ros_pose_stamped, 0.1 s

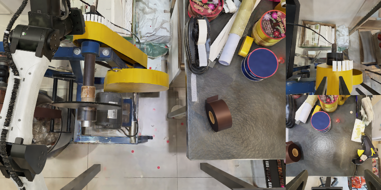R 278 -393 254, 48 -1 -88, 0 -100 2, 94. L 575 245 123, 58 -18 -79, -5 -98 18, 19. Camera 240 62 831, 14 -1 -99, -1 -100 1
right_pose: {position: {x: 0.2775, y: -0.3927, z: 0.2538}, orientation: {x: 0.969, y: 0.003, z: 0.246, w: 0.009}}
right_gripper: {position: 0.0940}
left_pose: {position: {x: 0.5752, y: 0.2454, z: 0.1226}, orientation: {x: 0.947, y: 0.004, z: 0.308, w: 0.096}}
left_gripper: {position: 0.0195}

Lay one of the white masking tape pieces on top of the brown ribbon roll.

left_pose: {position: {x: 0.5794, y: 0.2438, z: 0.1174}, orientation: {x: 0.947, y: 0.004, z: 0.308, w: 0.096}}
left_gripper: {position: 0.0190}
